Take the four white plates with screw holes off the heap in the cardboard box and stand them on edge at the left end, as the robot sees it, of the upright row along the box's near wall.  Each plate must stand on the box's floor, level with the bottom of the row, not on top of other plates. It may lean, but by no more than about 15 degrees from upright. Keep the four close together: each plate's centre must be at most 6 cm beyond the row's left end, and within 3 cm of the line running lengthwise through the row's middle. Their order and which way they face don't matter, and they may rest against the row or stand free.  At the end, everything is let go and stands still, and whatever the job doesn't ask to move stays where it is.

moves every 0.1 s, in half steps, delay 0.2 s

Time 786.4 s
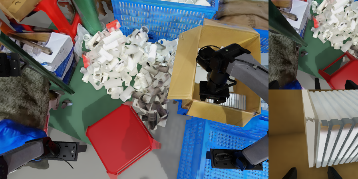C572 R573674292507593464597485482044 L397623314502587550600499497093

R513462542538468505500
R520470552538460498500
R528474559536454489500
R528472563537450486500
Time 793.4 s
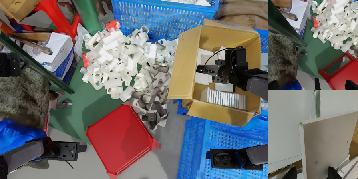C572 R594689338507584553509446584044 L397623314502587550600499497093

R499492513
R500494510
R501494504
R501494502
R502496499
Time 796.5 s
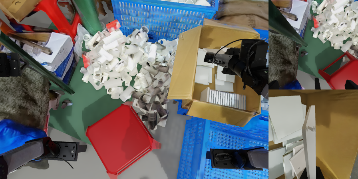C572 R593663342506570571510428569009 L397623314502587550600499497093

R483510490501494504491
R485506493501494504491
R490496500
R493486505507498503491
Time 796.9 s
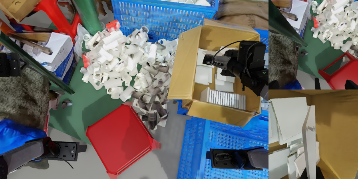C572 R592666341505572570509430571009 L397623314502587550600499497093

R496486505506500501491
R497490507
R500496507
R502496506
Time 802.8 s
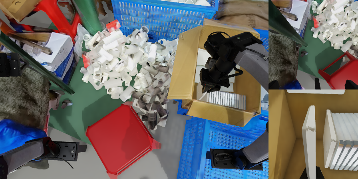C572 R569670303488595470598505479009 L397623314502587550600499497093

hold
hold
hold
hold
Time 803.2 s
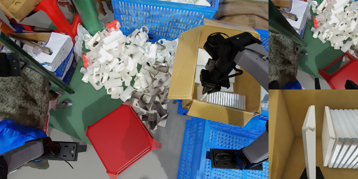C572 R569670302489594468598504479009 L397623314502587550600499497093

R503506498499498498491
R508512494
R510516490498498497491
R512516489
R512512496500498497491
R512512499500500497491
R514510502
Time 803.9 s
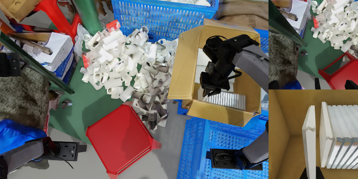C572 R570672299490593464598502479009 L397623314502587550600499497093

R515510504
R512508506503500498491
R510506510
R509504513506500498491
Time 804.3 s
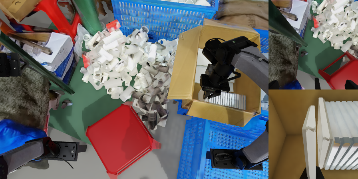C572 R571674297491592461598500479009 L397623314502587550600499497093

R509504513506500498491
R509504513506500498491
R509504513507500500491
R508504511
R508504511
R504502509
R502500506
R501498504
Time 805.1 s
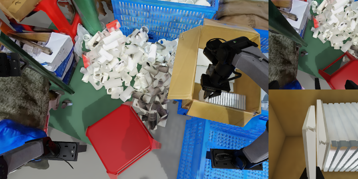C572 R571674298491592462597500477009 L397623314502587550600499497093

hold
R500496500
R500496500
R500496500
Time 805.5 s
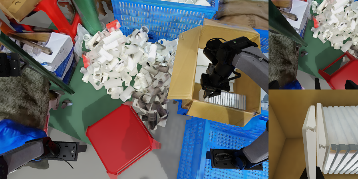C572 R572675299491592463598501478009 L397623314502587550600499497093

R500496500
R500496500
R500496500
R500496500
R500496500
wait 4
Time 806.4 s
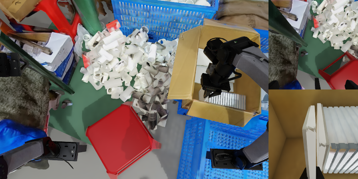C572 R572674299491593464598501478009 L397623314502587550600499497093

R500498500500500500521
R500498500500500500521
R500494500500500500517
R500490500503500500500
R501476502508500504500
R501464504513500505500
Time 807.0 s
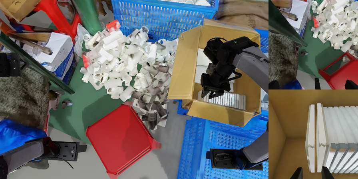C572 R572674299491593464598501478028 L397623314502587550600499497093

R504460509522490499500
R508462514527478493500
R514468522530468486500
R515472531532462482500
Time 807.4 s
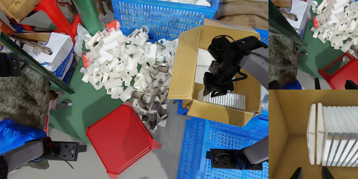C572 R573669299490595471598504480028 L397623314502587550600499497093

R516474540533456481500
R519474548535454480500
R524476557536454479500
R524478561538454478500
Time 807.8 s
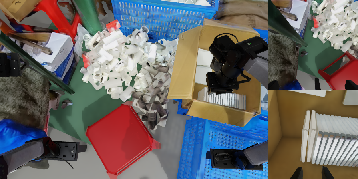C572 R576666301502598482600498497028 L397623314502587550600499497093

R526480567541454478500
R525484569541452478500
R529490568540454476500
R531496567537454473500
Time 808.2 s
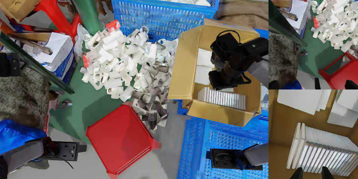C572 R581663307513599499598487516028 L397623314502587550600499497093

R531500571539454472500
R532498576540456474500
R530496579543456474500
R531492584546458475500
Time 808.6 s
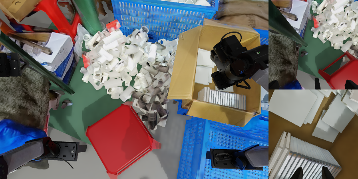C572 R586663312523596516590473535028 L397623314502587550600499497093

R533492587546458475500
R531490588547458473500
R528488591549458475500
R525484590551458476500
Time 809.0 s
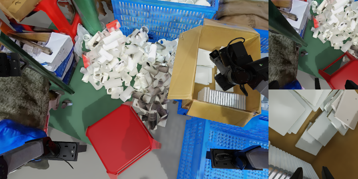C572 R592665318528589535577457548028 L397623314502587550600499497093

R522478590551458476500
R521474591551456476500
R516470587551456476500
R513468584551454478500
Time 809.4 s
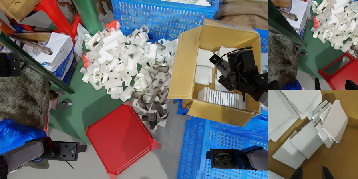C572 R598669324528580554560442555028 L397623314502587550600499497093

R504468578546448479500
R498464573543444481500
R491466566539442482500
R485468558534440483500
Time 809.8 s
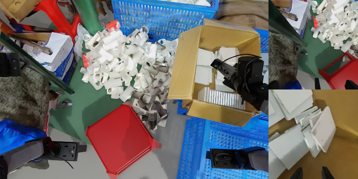C572 R605671330526569568540428557028 L397623314502587550600499497093

R481478548530440483500
R479486542527442483500
R477494536525450487500
R476498535521458492500
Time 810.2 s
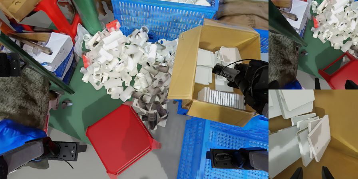C572 R607674333515563577519422560028 L397623314502587550600499497093

R476500535519466496500
R476496532516474498500
R479496532516482501500
R482496533515486504500
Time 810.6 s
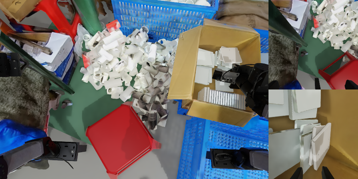C572 R607676334505560580504420560028 L397623314502587550600499497093

R484500533515490504500
R486502532513492505500
R486500532513492505500
R487496529513494505500
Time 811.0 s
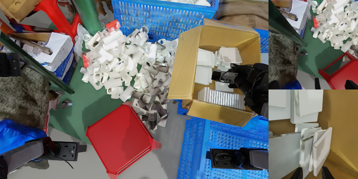C572 R606678335503559581501419559028 L397623314502587550600499497093

R486492525513494505500
R487488524513494505500
R486488522513494505500
R486490522511494505500
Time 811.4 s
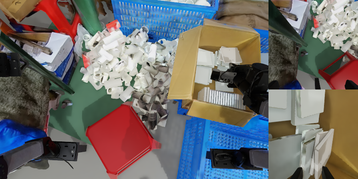C572 R606679336502559581501419559028 L397623314502587550600499497093

R486490522511494505500
R488490518511494505500
R490484517511496505500
R493482515510498503500
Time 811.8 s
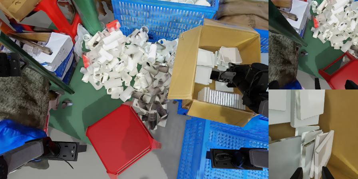C572 R605680337501558581501419558028 L397623314502587550600499497093

R496488508506500501500
R498494504
hold
hold
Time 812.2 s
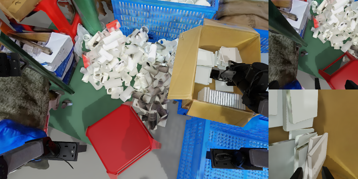C572 R604678339499555584501416555028 L397623314502587550600499497093

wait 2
R506498505
R511496509
R509502513
R504506517498502501500
R504504519
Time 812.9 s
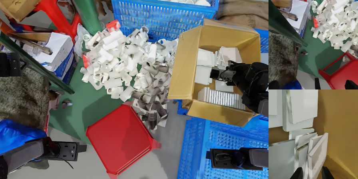C572 R604679339499555583501417555028 L397623314502587550600499497093

R502496520500502500500
R504492522
R503492525502500499500
R502494520
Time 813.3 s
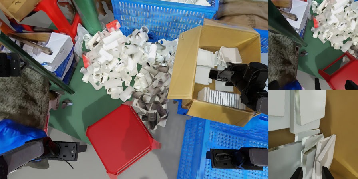C572 R604682340499558582501419558028 L397623314502587550600499497093

R503492518
R504488512
R504486512
R504486512
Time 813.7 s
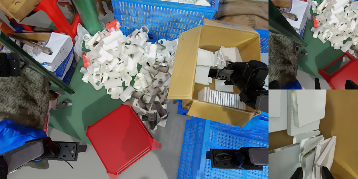C572 R604683341499559581501419559028 L397623314502587550600499497093

R504486512
R503488510
R502494506
hold
R502504496
